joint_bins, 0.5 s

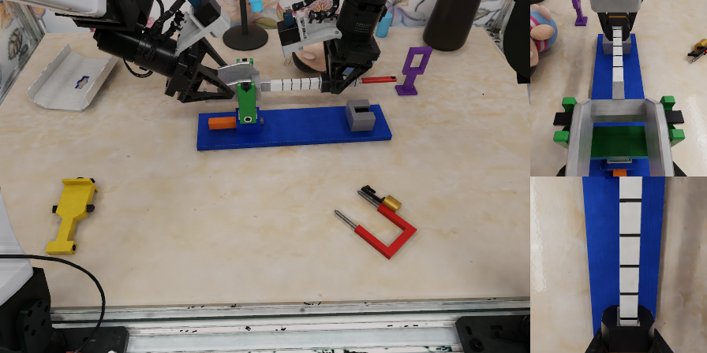R joints 25 128 119 -77 -9 -67, 400 -92 109, 0 18 -98, 100 4 1, 32. L joints -10 115 81 -36 58 67, 393 92 115, 4 -86 -51, -100 -4 0, 56. Camera -111 36 481, 63 -1 -77, -2 -100 -1

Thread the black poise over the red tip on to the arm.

128 128 131 127 128 128 165 128 128 128 128 128 128 112
